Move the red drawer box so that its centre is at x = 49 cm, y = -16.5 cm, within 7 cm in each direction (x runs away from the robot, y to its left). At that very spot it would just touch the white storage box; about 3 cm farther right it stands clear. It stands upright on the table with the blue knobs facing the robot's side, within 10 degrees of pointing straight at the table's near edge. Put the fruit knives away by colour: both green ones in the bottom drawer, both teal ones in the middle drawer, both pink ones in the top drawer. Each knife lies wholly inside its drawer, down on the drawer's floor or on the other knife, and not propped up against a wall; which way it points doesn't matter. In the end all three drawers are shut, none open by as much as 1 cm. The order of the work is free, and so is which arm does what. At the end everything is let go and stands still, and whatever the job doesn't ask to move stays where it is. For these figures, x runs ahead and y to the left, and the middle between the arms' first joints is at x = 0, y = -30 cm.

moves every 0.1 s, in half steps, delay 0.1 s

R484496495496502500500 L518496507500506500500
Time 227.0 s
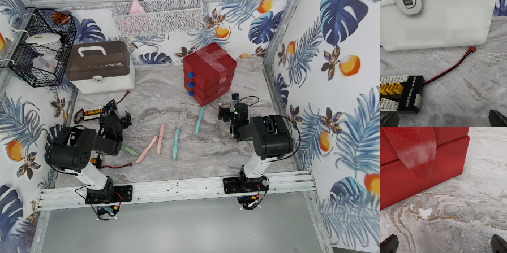C563 R548718393489547588599504510093 L403711382473535590596515522093

R467490488492502499500 L535492512500514498500
R430484473482514501486 L580482530500534496500
R408470468474528502486 L623470549503554492500
R391470456468540502479 L658456565505568490492
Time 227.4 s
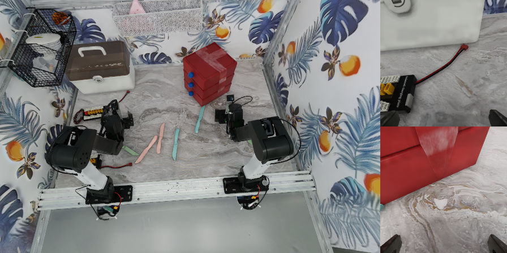C563 R539718390488553584599504511083 L408712384481536591598514515093

R398484443462552499486 L672456568503576490492
R423500429458558495483 L678464562501580492490
R445502424459558491489 L681478557496582494494
R474508434463554487489 L681482549496584494493
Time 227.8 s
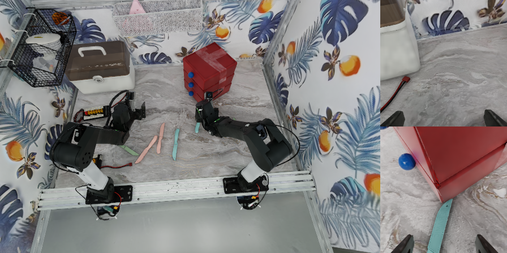C563 R514711383496565576600508499059 L433704396516533593598508481082

R490508441469548486494 L683478545496584494495
R511516457477538486500 L686472539499586492493
R518522469485528487500 L686468533501586492495
R525518482493520489500 L677472524501584492494
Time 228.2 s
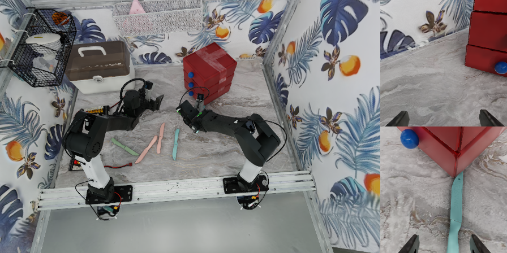C563 R507712376510576565598504481051 L460699406552531580583503445073

R519506491499514492500 L665476515501582492500
R510494499502508494500 L638488508500568494500
R506490500504506494500 L614496504500556496500
R506490502504504494500 L582506496498540498500
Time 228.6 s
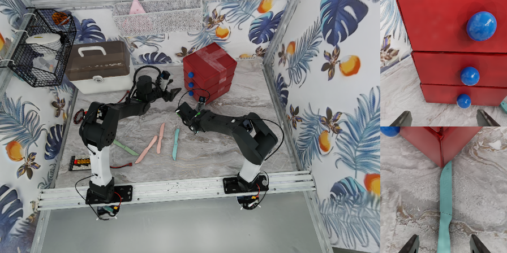C563 R509715374515578561597501476051 L483694413578525557559501419068

R506490502504504494500 L558508496498528500500
R506490502504504494500 L535508492500518500500
R506490504504504494500 L521502493502512500500
R506490502504504494500 L514500495502508500500
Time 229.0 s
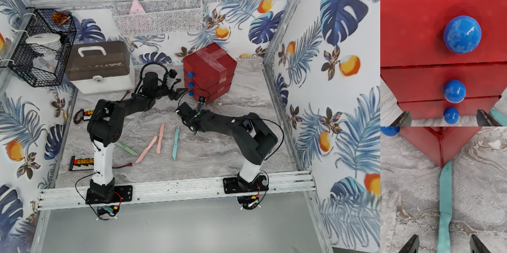C563 R509715374515578561597501476051 L491695413584525548549499413068

R506490502504504494500 L514498497502508500500
R506490502504504494500 L514498497502508500500
R506490502504504494500 L514498497504506500500
R506490502504504494500 L512498499504506500500
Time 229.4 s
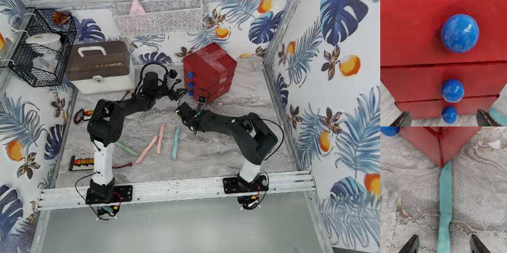C563 R509715374515578561597501476051 L491695413585526547549499413068

R504490504502504496500 L512498499504506500500
R502492504 L512498499504506500500
R500496502 L512498499504506500500
R502502500 L512498499504506500500
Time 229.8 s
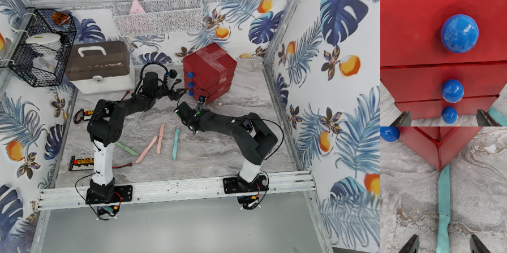C563 R509713374517576562597500474051 L491695413585526547548499413068

L512498499504506500500
L508500497
L506500498
hold
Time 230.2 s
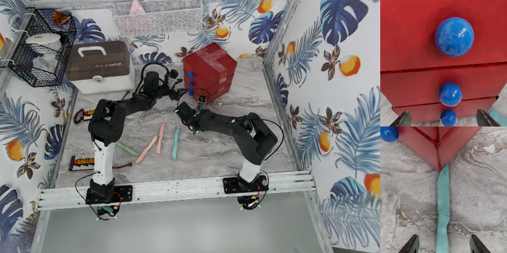C563 R510713374517576562597499474051 L492695413586525545546500411068

hold
hold
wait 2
L512502501498496500500
L524504502500492500500
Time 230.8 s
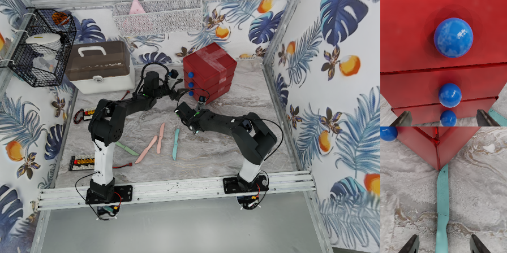C563 R510714374518577562597499474051 L493695413586525545546500411068

L534506506500490500493
L533506514500490498493
L523502522500490498493
L510498525500490498500
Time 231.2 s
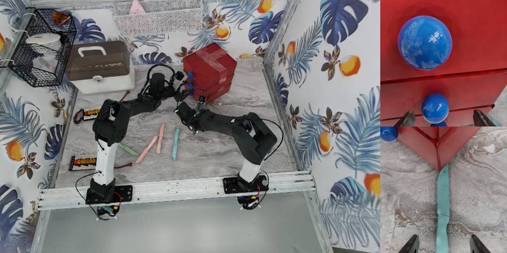C563 R510714374518577562597499474051 L499697412586525544545501411061

L504496524498490498480
L503498518498492498482
L501500514496492498491
L497504508496494500500
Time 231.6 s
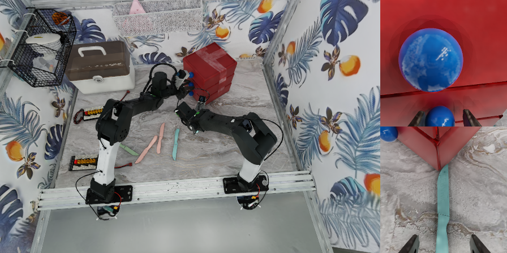C563 R510714374518577562597499474051 L501696414586524546546502411041

L495504508496494500500
L495502508496494500500
L495500508498494498500
L495500508498494498500
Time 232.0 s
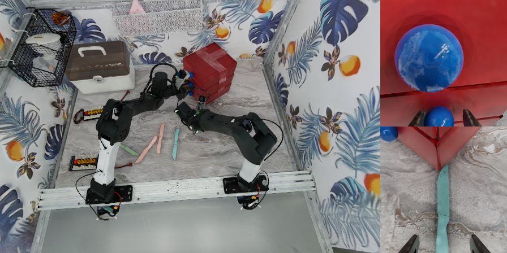C563 R510714374518577562597499474051 L501697414586525545546502411041

L495502508498494498500
L495500508498494498500
L493500508498494498500
L495498508498494498500
L495498508498494498500
L493498508498494498500
L495498508498494498500
R497498486493498512500 L495498508498494498484
R494498470486498523500 L495498508498494498484
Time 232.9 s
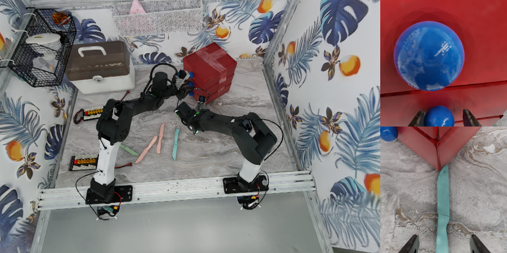C563 R510714374518577562597499474051 L501697414585525546547502412037

R485504449473496538500 L496498506498496498479
R481508431464494550500 L498500502496496498484
R480536444465492546500 L498500502496496498485
R481564463469490538500 L498498502498496498485
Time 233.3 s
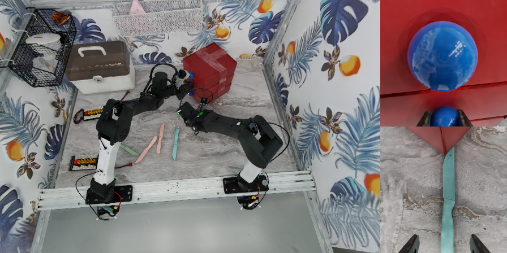C563 R508714369505584555596511475051 L501697415585525547548502412028

R483566481478492527500
R484554495487492519500
R484536503495492516500
R489530507497494512500
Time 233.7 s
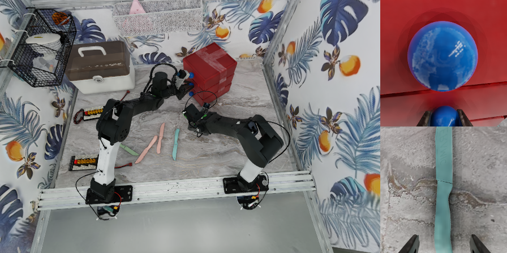C563 R507722366497589545595517474051 L501697415585525547548502412028

R494526504497494510500
R496524504497494508500
R498528498498494506491
R501534492496494504491
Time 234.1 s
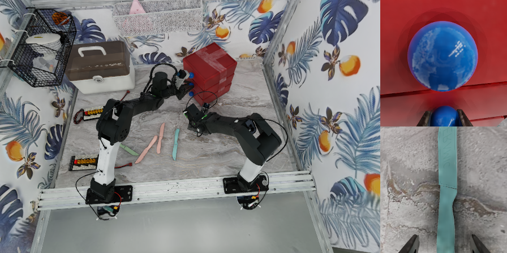C563 R507724368494589546595520474049 L501697415585525547548502412028

R503538486494494502479
R505542480492494501483
R508542478490494501474
R508540478488494501482
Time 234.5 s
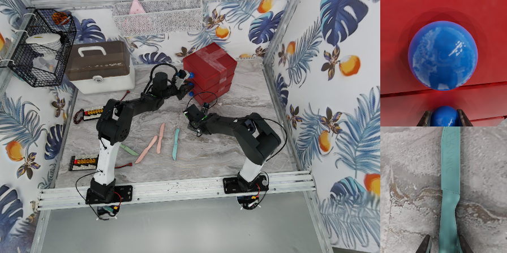C563 R506725369493587548594521475022 L501697415585524547549502413028

R510536477488494501491
R508534476488494501492
R506534474488494501492
R506526476488496501490
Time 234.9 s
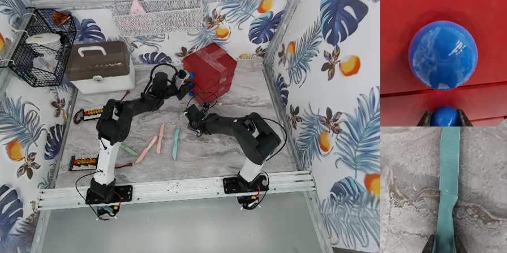C563 R506725369493587549594521475018 L501697415585524548549502413028

R504518476488496499490
R510500471486494499490
R516482467484492497490
R552448447474482492490
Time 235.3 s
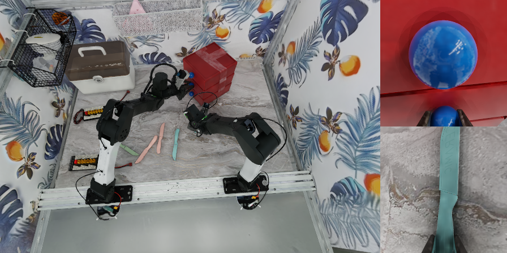C563 R507725369494588548595520475018 L501697415584524548549501413028

R581418431469472488490
R607386433469466490490
R615376438469460490490
R619380438467456488490 L504490498498490498490
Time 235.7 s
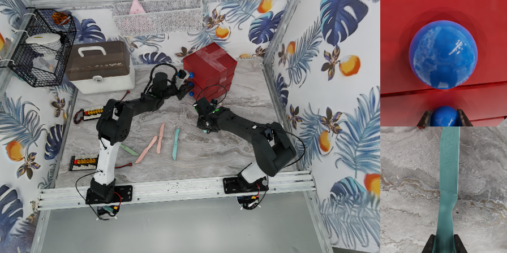C563 R520711364496592538597513480018 L501697415584524548549501413028

R619388436465452486490 L508478497500480494490
R609396429467450486490 L515478489499460492490
R601400427469448488490 L519478483499446492490
R579418423472454492490 L521478481499436492490
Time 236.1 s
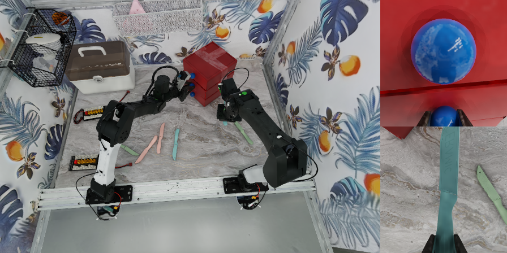C563 R540691361499596528600504492018 L503697413580523556557501418028

R563432424474460496490 L517478487499430490490
R539456433480470501490 L510490501497426492490
R522468445486480505490 L503504512494422496490
R503482460491486507490 L485504521494414496490
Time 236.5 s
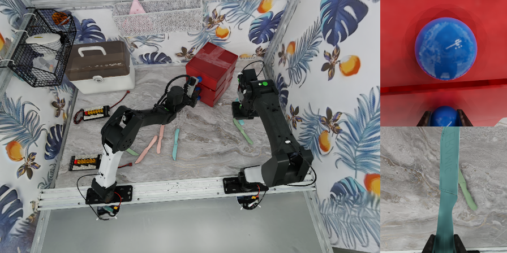C563 R552681355502598518600497505018 L510697407562524575577499437029

R494486474495490508490 L470502530496408496490
R489490481499492510490 L429504535498402496490
R487488487501494510490 L387504542500396496490
R487490489503494510490 L331494542504402494490
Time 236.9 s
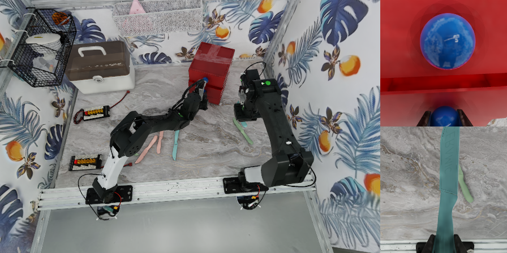C563 R553680352503599513600496508018 L515697404538526589592496462029

R487490491503496510490 L284486545506408494490
R487490491503496510490 L265488540508426503490
R487490491503496510490 L261490534505440508490
R489490491503496510490 L269488532507450511490
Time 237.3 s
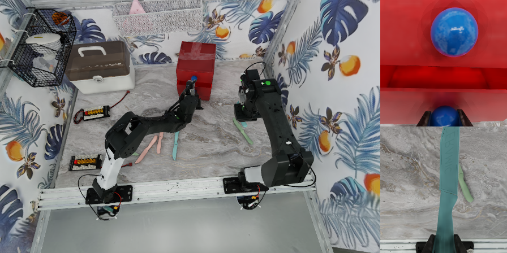C563 R553680352503599513600496508018 L498697405518526595598490484029

R489490491503496510490 L284490523507458515490
R487490491503496510490 L301490514509468517490
R487490491503496510490 L317490507507476519490
R487490491503496510490 L341492479507484521490
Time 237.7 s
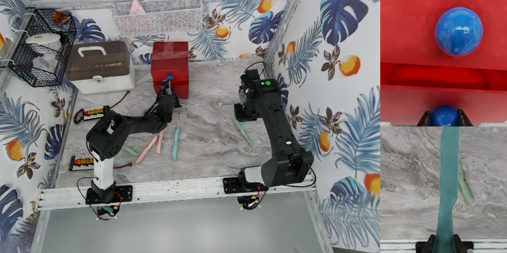C563 R553680352503599513600496508018 L470697406506525597599488497029

R487490491503496510490 L359494454505486520490
R489490491503496510490 L402494411505486518490
R490490493503496508490 L436496385503484516490
R492494495502498506490 L461504371501484518490
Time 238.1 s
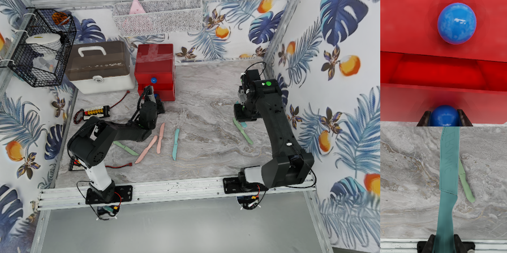C563 R553679351500599514600498509018 L454697396504524597599488499029

R494496498 L467512365498482522490
R496498498 L468512378498482522490
R496498498 L469512392498482522490
R496498498 L470512410498482522490
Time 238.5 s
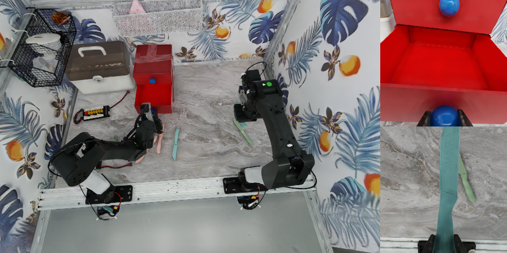C563 R552679351500599514600499510018 L454697374504524597599488499028

R496498498 L469512420498484522490
R496498498 L469512426496484522490
R496498498 L469512428496486522490
L472514440496486522490
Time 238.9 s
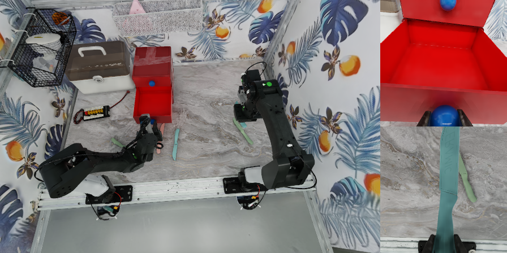C563 R552679351499599514600499510018 L454697361502524597599488501029

L473514452498488522490
L474514464498488522490
L474514466498490522490
L476514468498492522490
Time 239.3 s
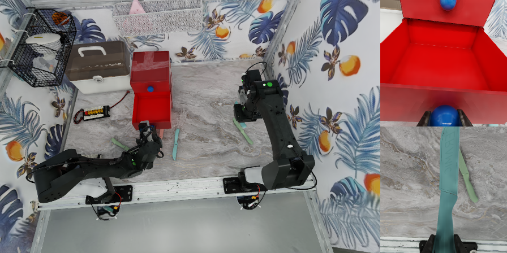C563 R552679351498599515600501510018 L454697354500524597599488503028

L476512472498492522490
L481514481498494524514
L487514489496496524500
L492514493496500526515
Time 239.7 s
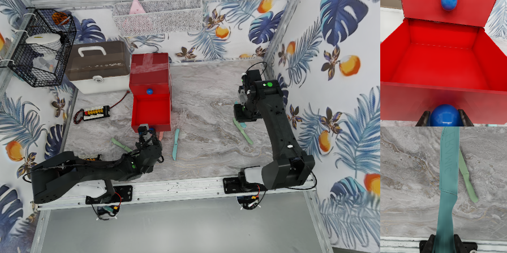C563 R552679351498599515600501510018 L453698350499524597599488504035

L504510496496504526505
L506506498498504524500
L506504498498504524500
L504502500498504522500
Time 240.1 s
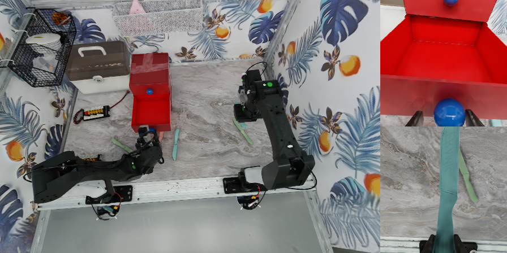C563 R552679351498599515600501510018 L453699350498525597599490505045

L504500500499504520500
L504500500499504520500
L504500500499504520500
L504500500499504520500
L504500500499504520500
L504498500499504520500
L504498500499504520500
L504498500499504520500
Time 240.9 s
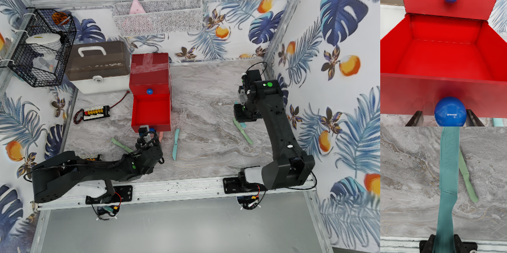C563 R552679351498599515600501510018 L453699349498526597599491505045

L506498502501504518500
L506496502501504518500
L506496502501504518500
L506496502501504518500
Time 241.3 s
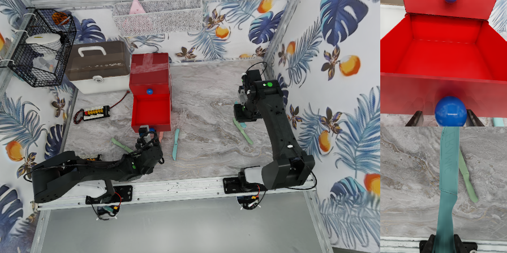C563 R552679351498599515600501510018 L453700349498526597599491505045

L506498502501504518500
R481500507500492500490 L506498502501504518500
R461498513502484500490 L506498502501504518500
R412488528506470502490 L504498500499504518500
R369480545510458505490 L504498500499504520500
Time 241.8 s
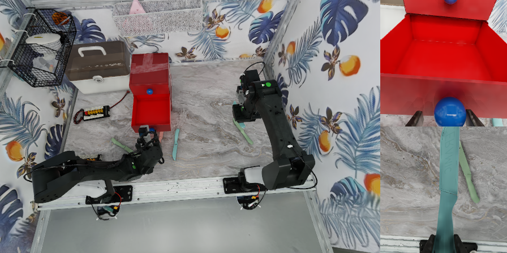C563 R549678351497599515599501515018 L453699349498526597599491505045

R338468551513452509490 L504500500499504520500
R326464548517454513490 L506498502501504520500
R321460536519454515490 L505496486499510520500
R318458528521454517490 L506496470497516520500
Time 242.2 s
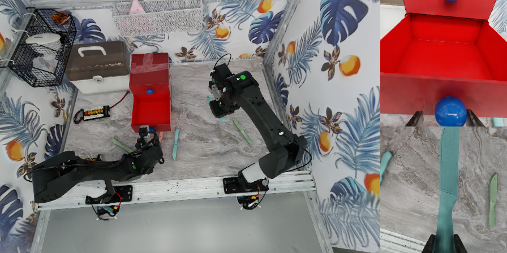C563 R524674356489598518590502543018 L453700349498526597600491505045

R314462519521452519490 L508514448486522523500
R311468515519452519490 L508536438474524528500
R309482513519454519490 L528560442455522539500
R305494513519454517490 L549568451443518544500
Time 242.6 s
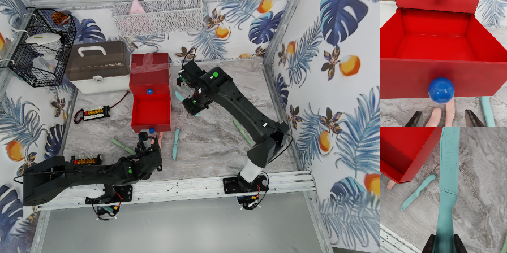C563 R496668358476595523575503566018 L455700342506532595600492496045

R318524522517462513490 L577554461433512543500
R331546532515472509490 L583548462427508545500
R377568542512486505490 L569540463427502547505
R411574546510496501490 L555532460431500547505
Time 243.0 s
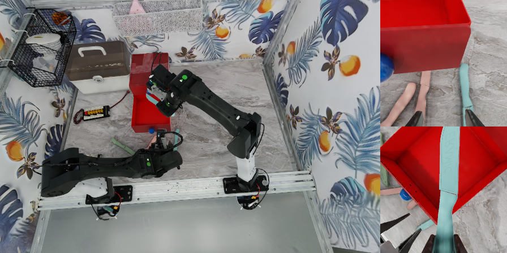C563 R471673359469592522561502579018 L471705339506558581600499494046

R445556538510500503490 L529534462439500546500
R462544529510502503490 L510536465445498544500
R473530518508500505490 L490540469457502539500
R475520514506500502490 L482538475470504534500
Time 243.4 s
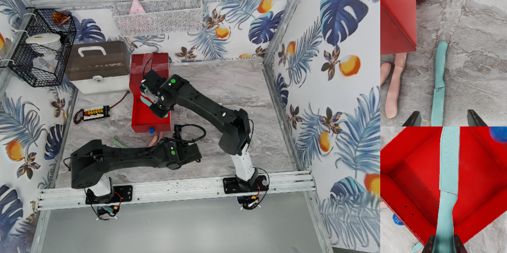C563 R464681363469592523560501580018 L483708336497578563600507497050

R477512512506500504490 L473528484480508527500
R479508511506500502490 L478516492488508523500
R479508511506500502490 L486508497493510520500
R481510509 L488506499493510518500
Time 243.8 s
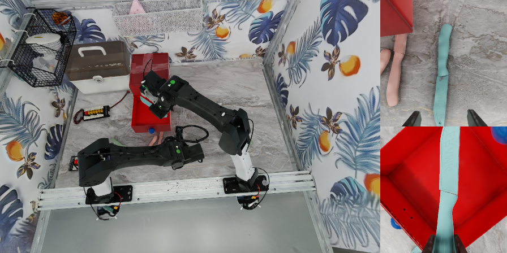C563 R464682363469592523560500580018 L482711333492582556599512498050

R481510509 L490506499493512518500
R481510509 L490506499495512518500
R481510509 L490506501495512518500
R481510509 L490504501495512518500
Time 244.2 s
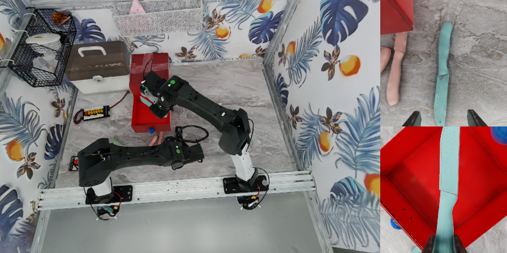C563 R464682364468592523560500580018 L481711333492583556599512498050

R481510507 L490504501495512518500
R486512503 L490504501495512518500
R492508501 L490504501495512518500
R496502502 L490504501495512518500
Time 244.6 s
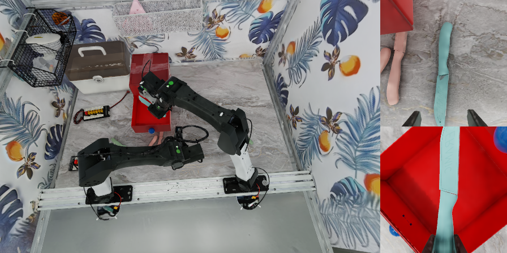C563 R462683364468591525560499580018 L481711333491583555599512498050

L492504501497510518500
L494504502497510514500
L496502500497508510500
L496500500500508506500
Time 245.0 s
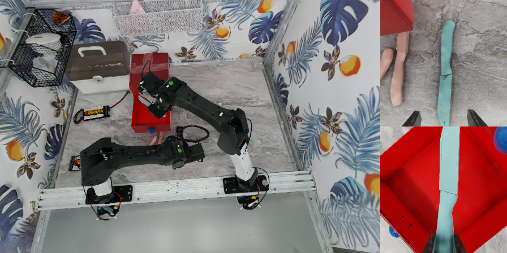C563 R462683364468591525560499580018 L481712333488583554599516496050

L496500500500506506500
L498500500500506506500
L498500500500506504500
R486504503500500502490 L493514510500510506500
R473506508 L491530519499512508500
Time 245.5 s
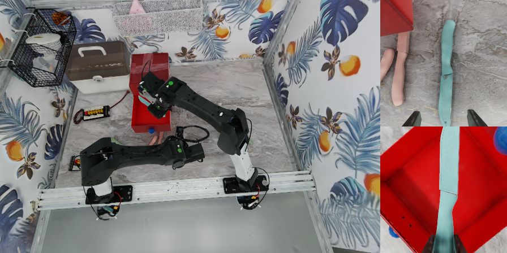C563 R462683365468591525560499580018 L480712333488583554598517495050

R480524503492500497490 L488546529500512506500
R492538497487500491490 L490556533500512506500
R505546492483502487490 L500552530500510504500
R509548493481502487490 L506544524500510502500
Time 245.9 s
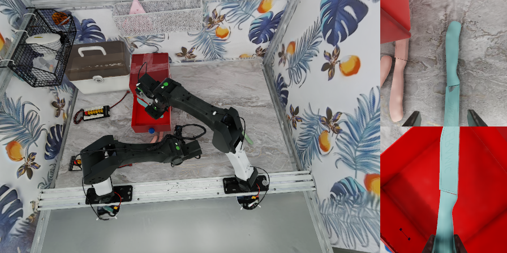C563 R458689366471593523559499580018 L478718337487583554598520494050

R510538495485504489490 L511536519500510500500
R512526495486504493490 L507534515500510502500
R510512495490502495514 L503530512500508502500
R508504495494502498513 L501528510500508504500
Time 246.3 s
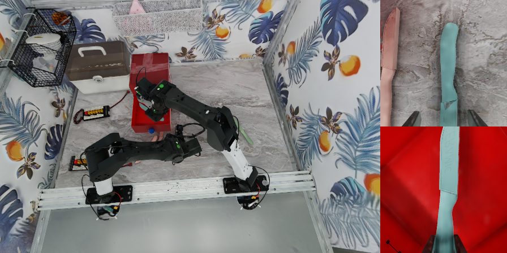C563 R459696366477595519560499580019 L479723341488583554598519492050

R506502494494502498518 L498528506500506504493
R508504497496502498508 L494530500500506504493
R510484497500502502500 L488534495498506506479
R510466497504502506500 L482538493497506510483
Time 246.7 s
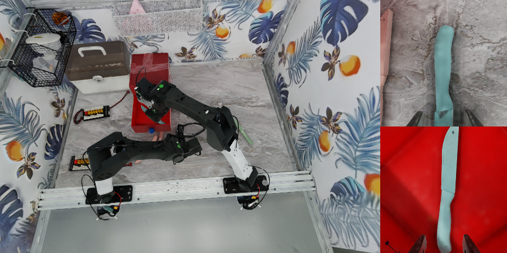C563 R459696366477595518560499580037 L480724342490583555598517492039

R528428496505512512500 L481534491495506512475
R548390495507524519500 L477532490495506514483
R602390497501556518500 L479524489493504512482
R648414498493582514500 L481516491493504512483
